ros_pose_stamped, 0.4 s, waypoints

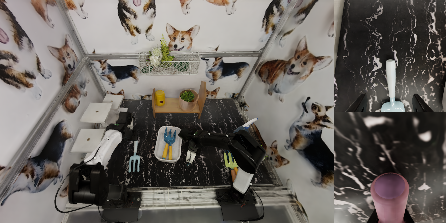R 261 -105 14, 18 -7 -98, 39 92 0, 22. L 317 273 133, 40 -1 -92, -1 -100 0, 56. Camera -114 66 872, 64 -2 -76, -3 -100 0
right_pose: {position: {x: 0.2605, y: -0.1052, z: 0.0139}, orientation: {x: 0.197, y: 0.975, z: -0.018, w: 0.098}}
right_gripper: {position: 0.0218}
left_pose: {position: {x: 0.3169, y: 0.2732, z: 0.1332}, orientation: {x: 0.979, y: -0.003, z: 0.205, w: 0.003}}
left_gripper: {position: 0.0559}

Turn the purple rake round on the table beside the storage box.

right_pose: {position: {x: 0.2604, y: -0.1084, z: 0.0790}, orientation: {x: 0.196, y: 0.976, z: -0.025, w: 0.097}}
right_gripper: {position: 0.0000}
left_pose: {position: {x: 0.3170, y: 0.2731, z: 0.1332}, orientation: {x: 0.979, y: -0.003, z: 0.204, w: 0.003}}
left_gripper: {position: 0.0552}
